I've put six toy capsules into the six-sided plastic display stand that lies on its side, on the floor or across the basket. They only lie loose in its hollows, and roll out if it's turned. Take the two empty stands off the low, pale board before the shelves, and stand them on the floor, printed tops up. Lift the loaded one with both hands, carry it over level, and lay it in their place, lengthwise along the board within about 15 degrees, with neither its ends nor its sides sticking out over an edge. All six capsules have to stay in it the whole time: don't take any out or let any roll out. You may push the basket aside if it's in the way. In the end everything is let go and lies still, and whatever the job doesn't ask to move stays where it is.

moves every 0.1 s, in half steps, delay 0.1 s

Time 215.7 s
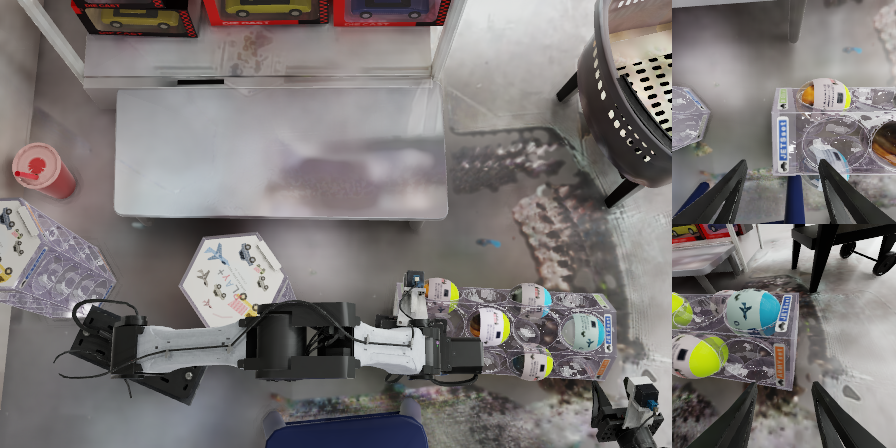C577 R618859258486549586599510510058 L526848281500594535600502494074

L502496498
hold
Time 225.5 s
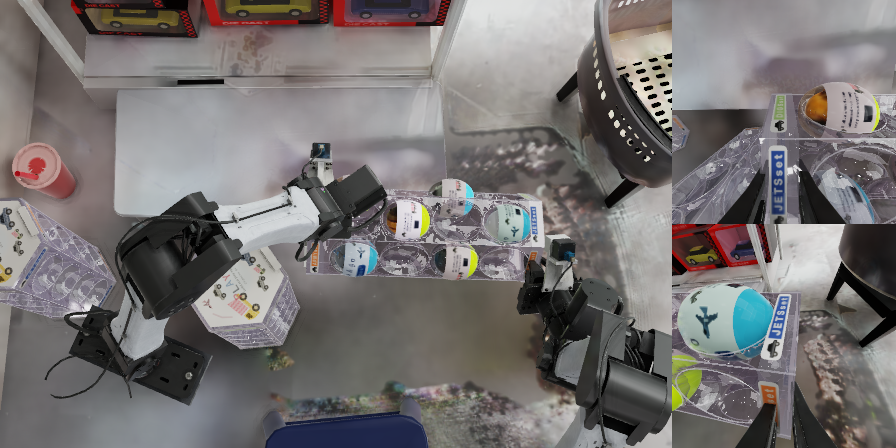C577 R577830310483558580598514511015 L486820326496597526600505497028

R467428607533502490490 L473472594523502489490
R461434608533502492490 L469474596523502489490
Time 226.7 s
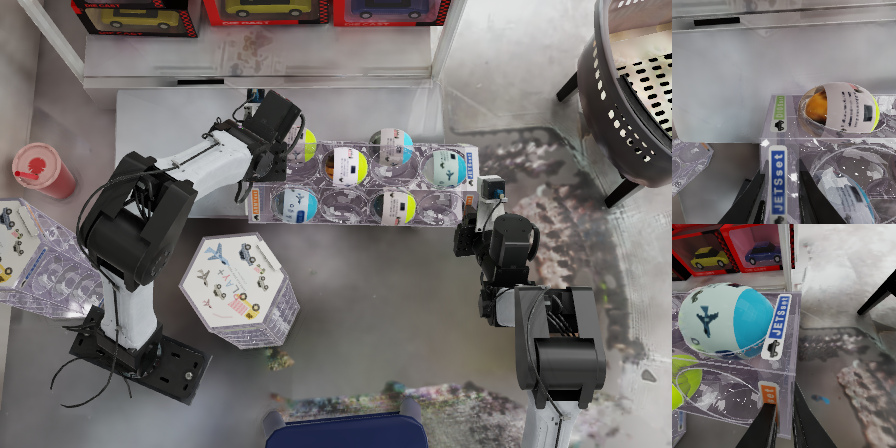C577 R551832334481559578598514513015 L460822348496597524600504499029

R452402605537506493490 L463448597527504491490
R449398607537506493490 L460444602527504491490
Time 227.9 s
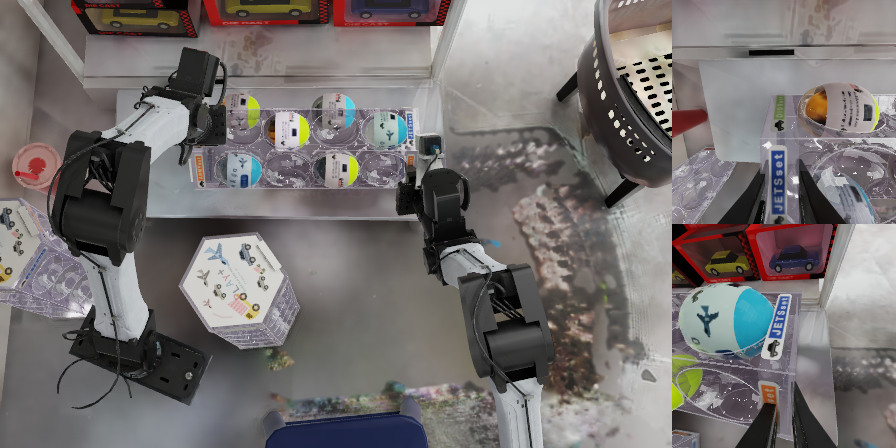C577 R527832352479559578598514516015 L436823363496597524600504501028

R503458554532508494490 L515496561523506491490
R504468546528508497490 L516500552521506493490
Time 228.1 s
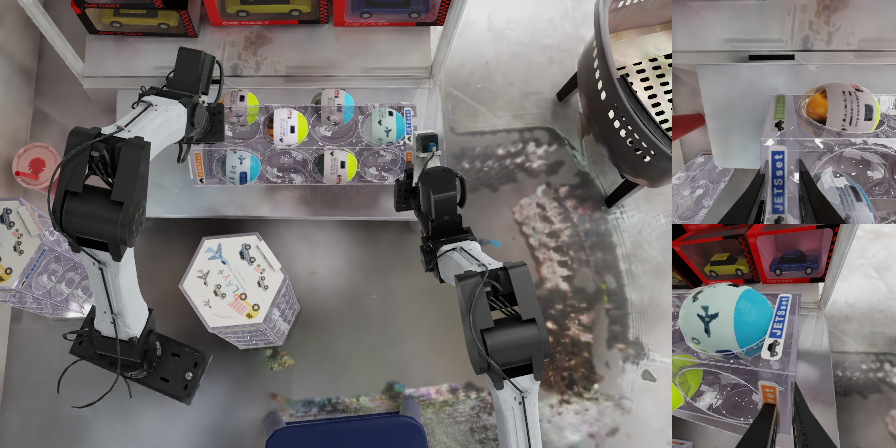C577 R527833354480557579598512516015 L436825365497597526600503501028

R503470542526508497490 L514500549519506494490
R503476538522508497490 L513504543517506494490
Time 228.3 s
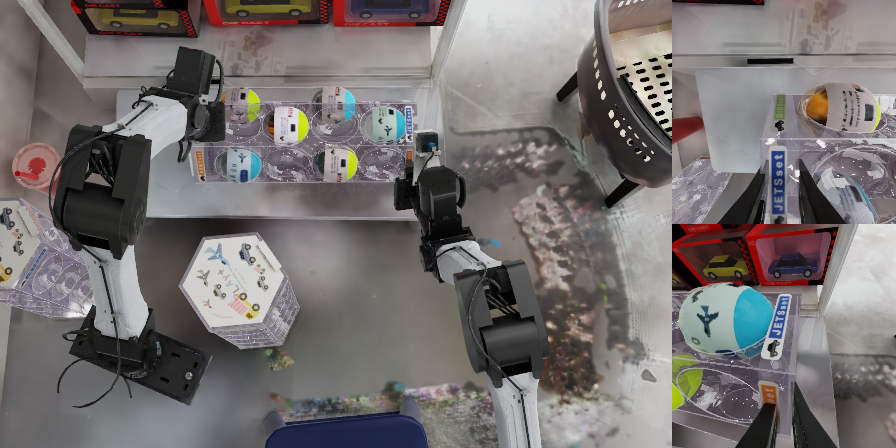C577 R527833355481556581598511516015 L436826366498596527600502501029

R502482532520506498490 L512506535516506496490
R499486528518506498490 L512508531514504496490
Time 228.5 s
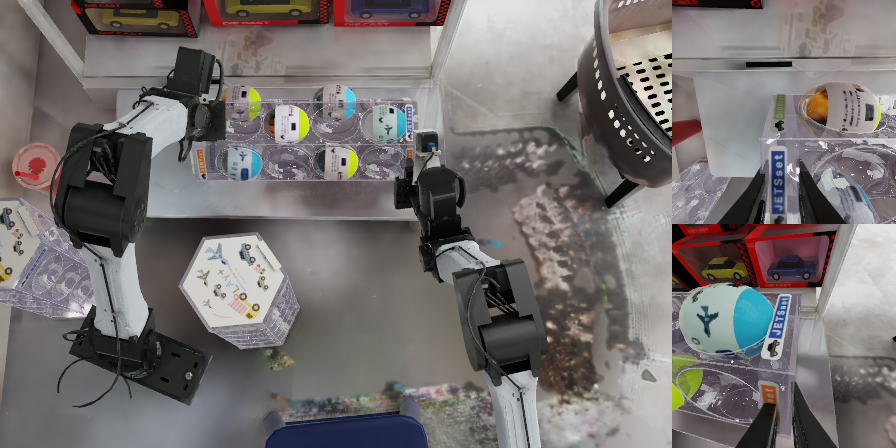C577 R528834355482555582598510515015 L436827367498596529600502500029

R499492524516506498490 L511510527512504497490
R500496520512506499490 L509510521510504497490
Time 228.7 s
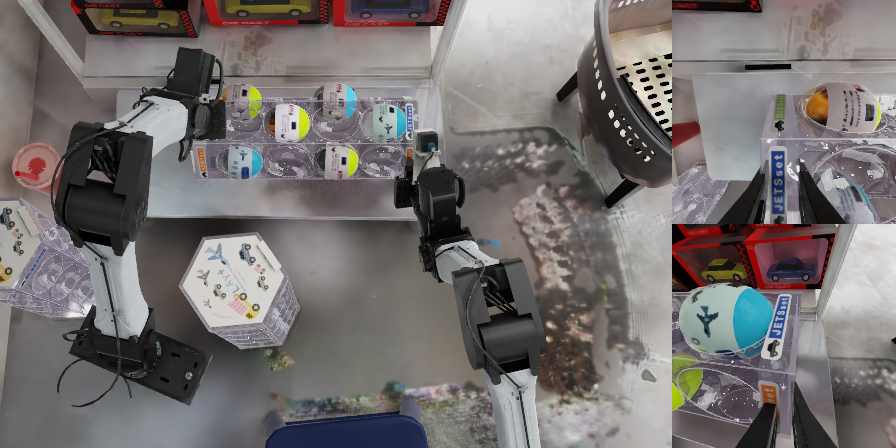C577 R528834356482553583598510515015 L436827368499595530600501500029

R500500516508504499490 L508510517508504497490
R500498514506504499490 L508510515506504497490
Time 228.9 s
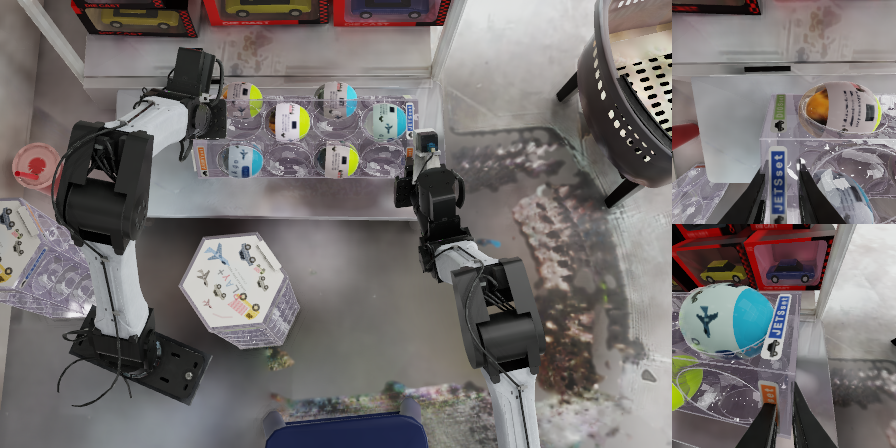C577 R528834356482553583598509515015 L436827369499595531600501500029

R499500512506504499490 L508508513506504499490
R499502510506504499490 L507508511
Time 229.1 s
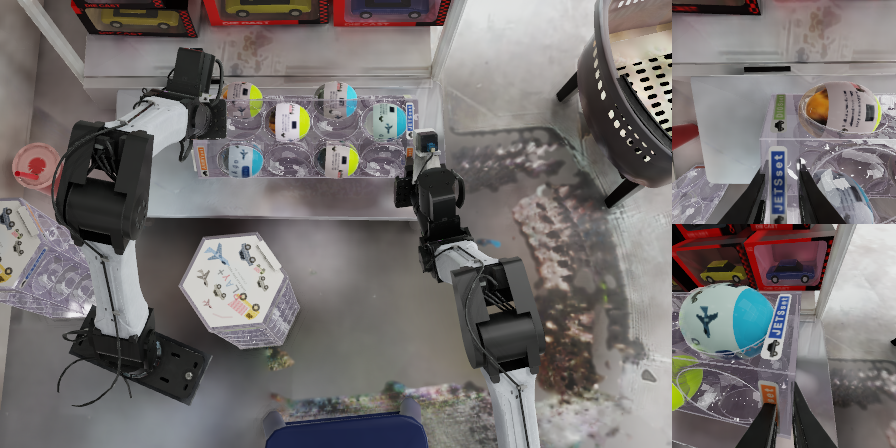C577 R528834357482552583598509515015 L436828369499595531600501500029

R499502510506504499490 L508508513
R499502510506504499490 L506508513
R499502510506504499490 L506508513
R499502510504504500490 L505508511
R499500510 L505508509
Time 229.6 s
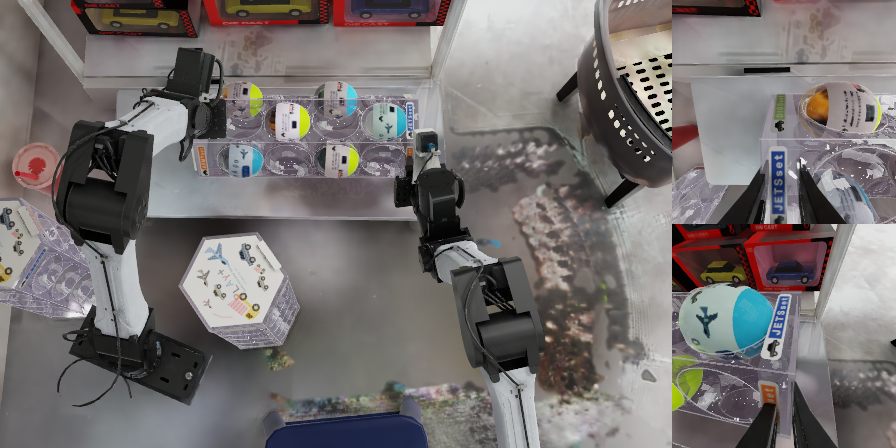C577 R528834357483552584598509515015 L436828369499595531600501500029

R499500508 L505508507
R501500506 L505508507
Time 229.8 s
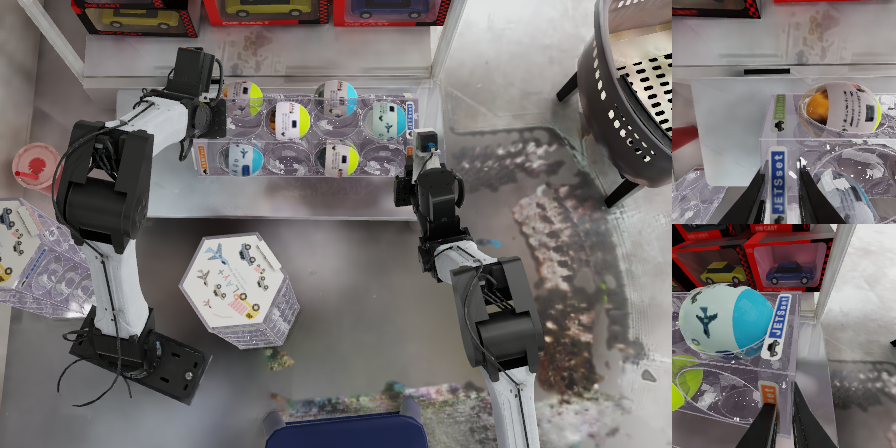C577 R528834357483552584598509515015 L436828370499595532600501500029

R500500504 L503508506
R498500504 L503508506
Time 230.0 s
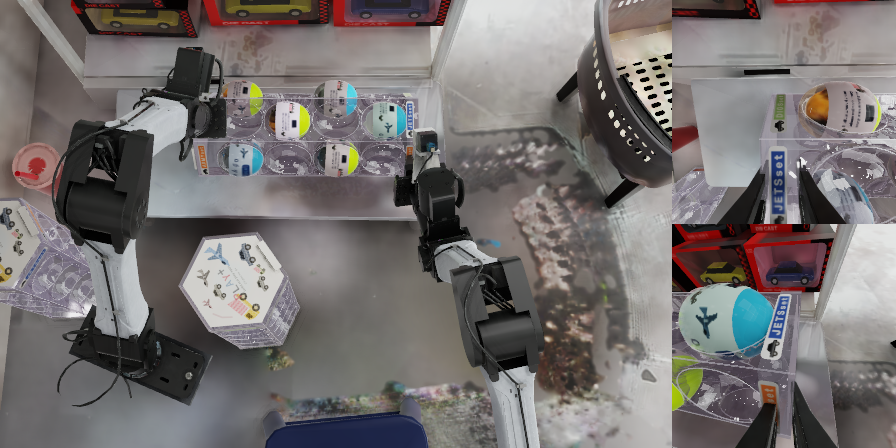C577 R528834357483551584598509515015 L436828370499595532600501500029

R500500504 L503508506
L502506504
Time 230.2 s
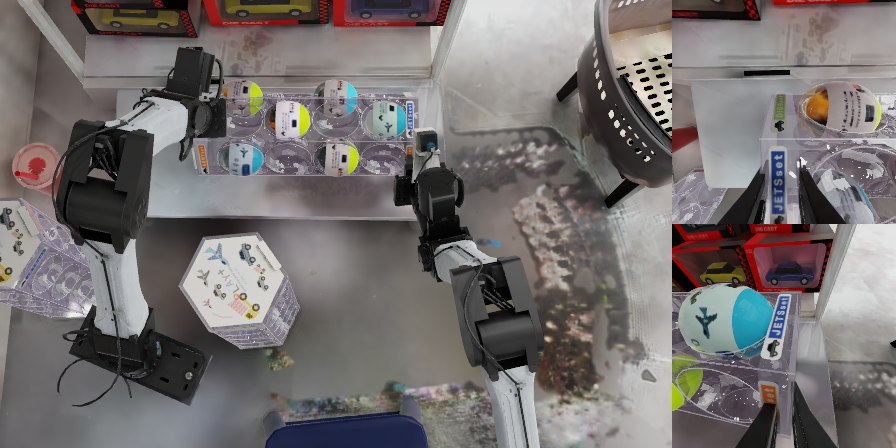C577 R528835358483551584599509515015 L436828370500595533600501500029

L502506502
L502506502
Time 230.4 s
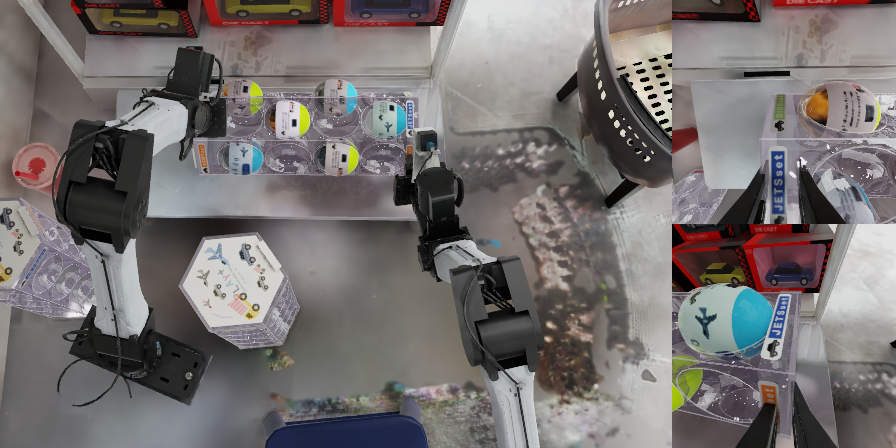C577 R528835358483551584599509515015 L436828370500594533600501499029

L502506502
R500500500500502500540 L502506502500500500540
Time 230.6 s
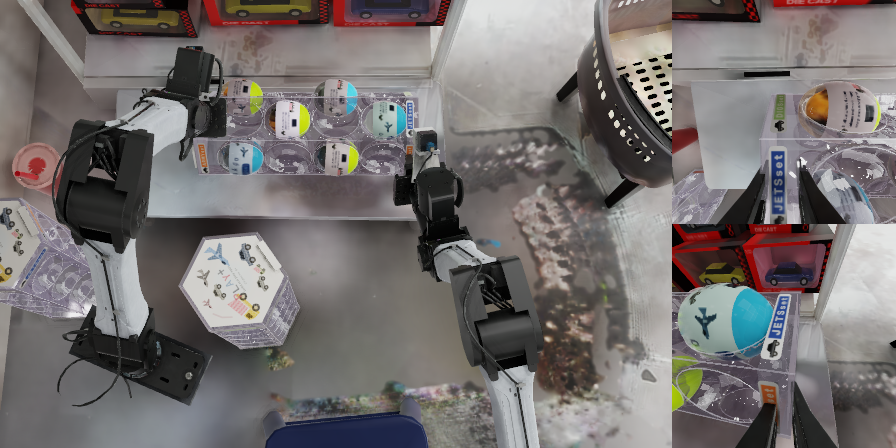C577 R528835358483551584599509514015 L436828370500594533600501499029

R500498502500502500540 L502506500500500500540
R502494504504502498529 L504504502500498498530
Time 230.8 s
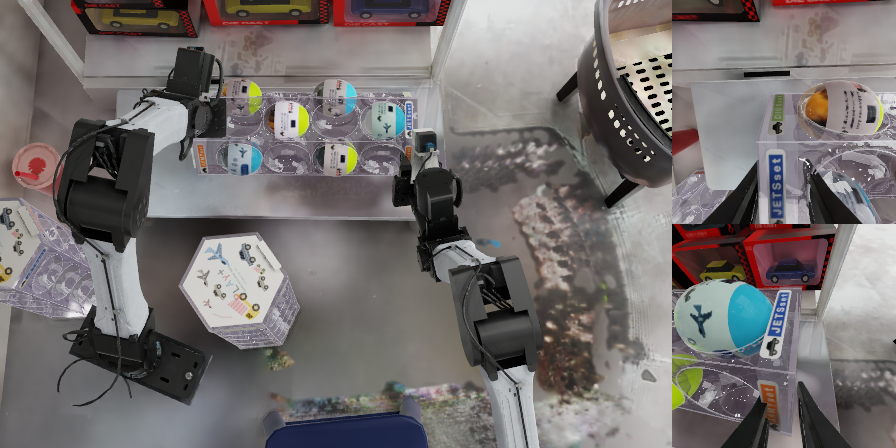C577 R526837356481554582598511516040 L436829370499595532600502498055

R523470519513508494505 L505488507503496496507
R529464525515510492500 L506482513505496495500
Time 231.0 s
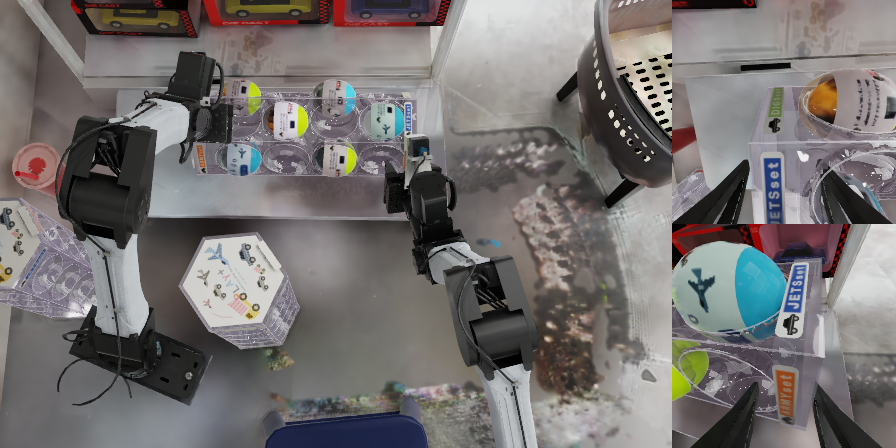C577 R524839355479556580598513517055 L436831369499595530600502497071

R529466523513508492500 L505482511505496495500
R525466521513508494500 L505482511505496495500
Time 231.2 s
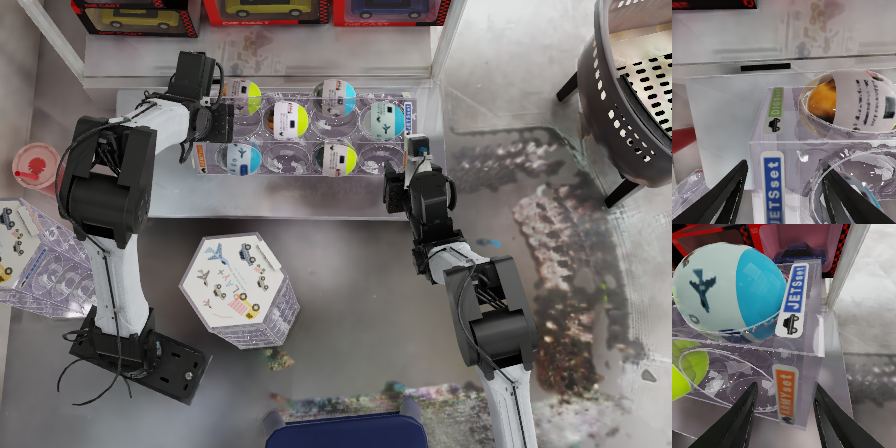C577 R524839355479555581598512517057 L436831369499595531600502497073

R519468520511506495500 L505482511503496496500
R518462502510504497500 L504468503
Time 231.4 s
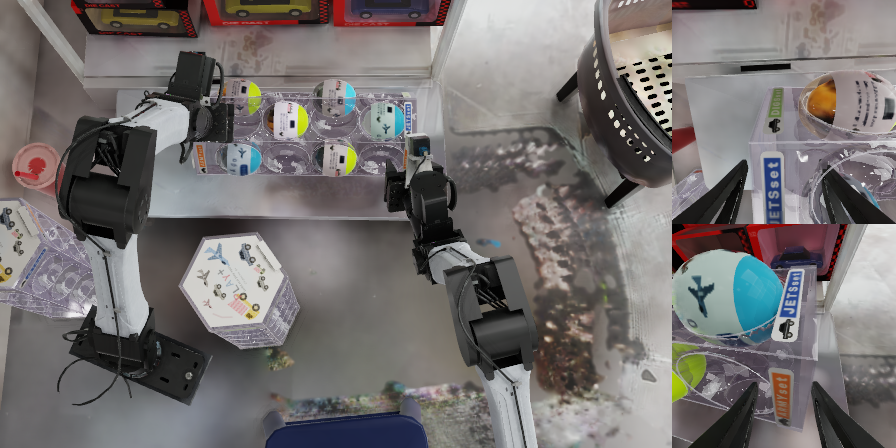C577 R525838355481554582598511516057 L436831369499595531600502498073

R514458484508502497500 L504450498
R512450466 L503432492
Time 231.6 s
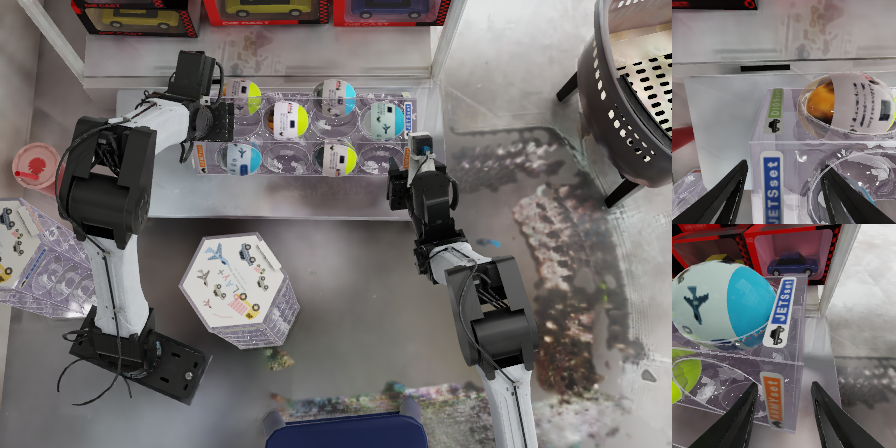C577 R527838355483553583598509515057 L436830369500595531600501499073

R508438463506500501500 L502426484
R504414469508500503500 L501418476
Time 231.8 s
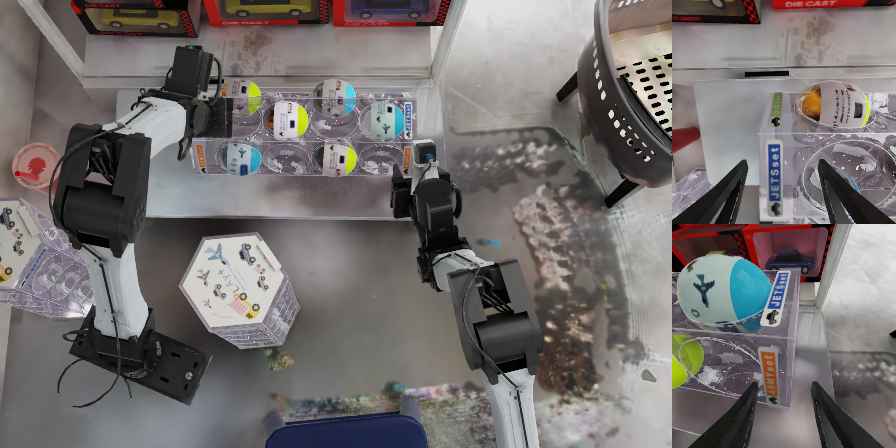C577 R528836351484554582599508514057 L437824370500594533600500499073

R501400474508500503500 L499412472
R498402486506498503500 L497420476
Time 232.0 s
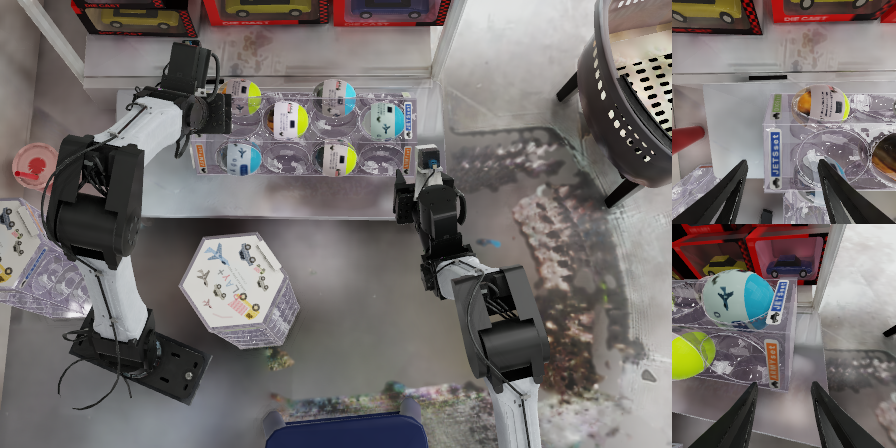C577 R529831348484554583599508514057 L437818369501594534600500499073

R497414492 L498430484
R495454493 L498460484494500503500
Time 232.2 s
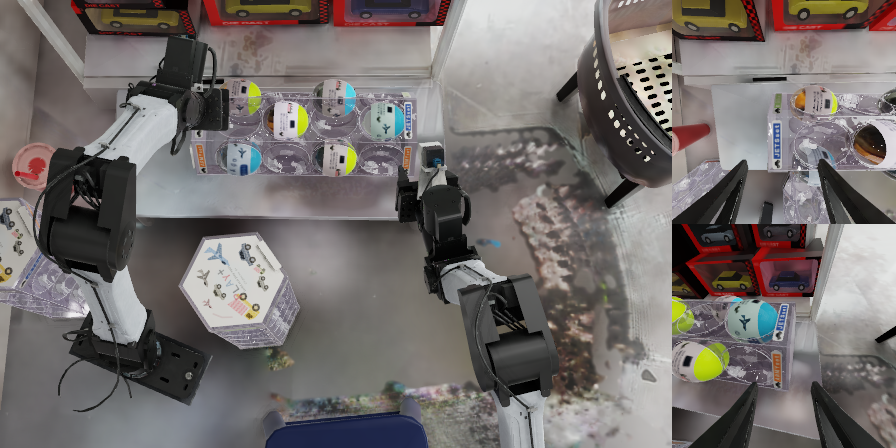C577 R529822348483550585599509514057 L437811368501594535600500499073

R498490486494498501500 L498486482492500503500
R498512484490498499500 L498498482494500503500
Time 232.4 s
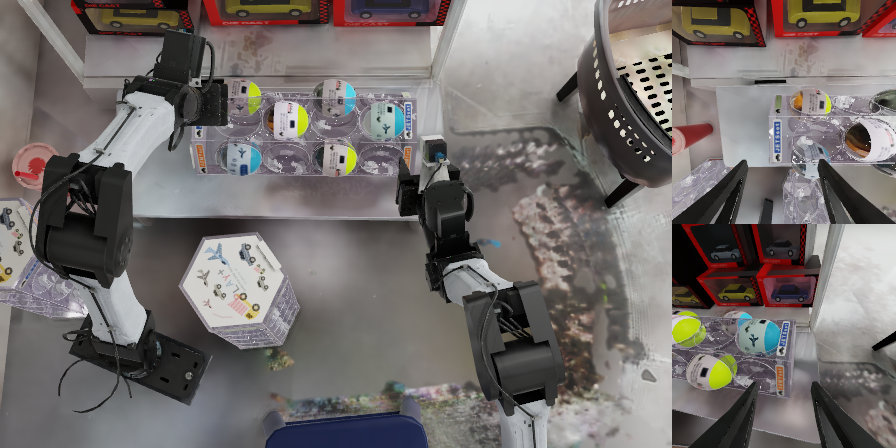C577 R529817349483547586599509514057 L437808368501594535600500499073

R498514484490498499500 L497496488
R496510486492498499500 L497496492
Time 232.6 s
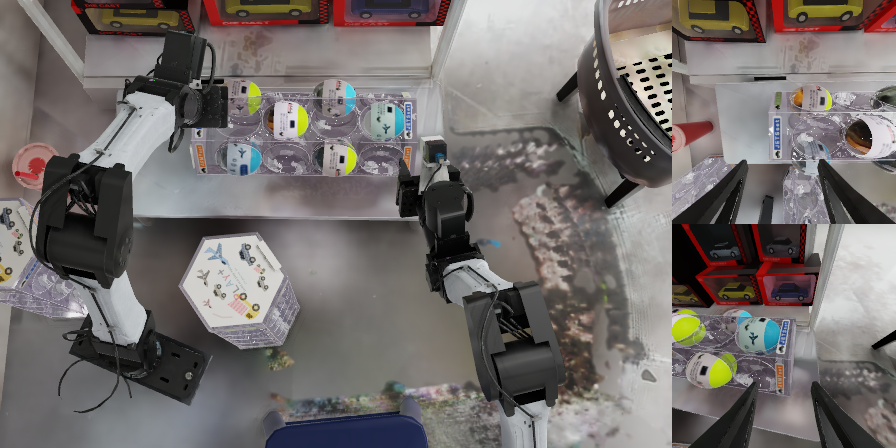C577 R529818349483548586599509514057 L437808367501594533600500499073

R497506488494498501500 L497496492
R497504490 L497496494
